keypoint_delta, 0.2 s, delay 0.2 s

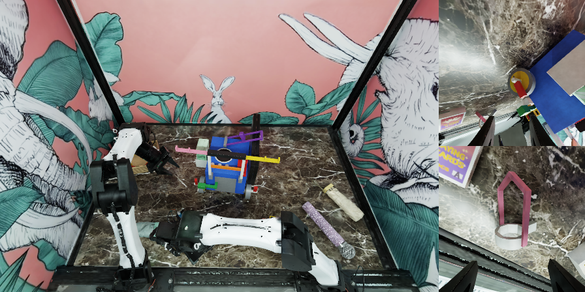R -43 789 224, 12 97 21, 75 -22 62, 76. L -183 764 500, 61 79 -6, 65 -46 60, 37. Camera 888, 0 77 63, 100 -1 0

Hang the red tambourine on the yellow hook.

R500500500503499503496501497 L476505519485516474454520514
